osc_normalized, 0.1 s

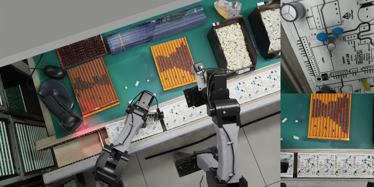R 280 -277 316, 46 -2 -89, 1 -100 2, 92. L 277 -34 14, 3 1 -100, -97 25 -3, 11. Camera 149 -5 1337, 18 -6 -98, -33 -94 0

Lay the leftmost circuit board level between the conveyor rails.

[0.000, 0.000, 0.000, 0.000, 0.000, 0.000, -1.00, 0.000, 0.000, 0.000, 0.000, 0.000, 0.000, 1.00]
